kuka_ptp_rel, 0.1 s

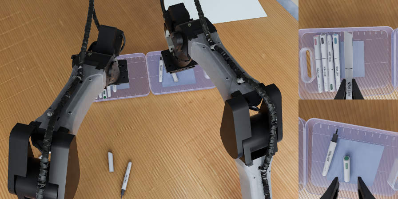R joints 15 134 117 -60 0 3, 494 -104 54, 22 5 -97, 19 -98 -1, 31. L joints -18 121 95 -41 -5 -17, 476 89 66, 40 -5 -91, -1 -100 5, 11. Camera 76 22 798, 39 -4 -92, -10 -99 0

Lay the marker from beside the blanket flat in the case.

R: GRIP(32.2)
L: PTP_REL {A1 0.05, A2 -0.03, A3 -0.04, A4 0.02, A5 0.02, A6 0.04}
L: GRIP(0.0)
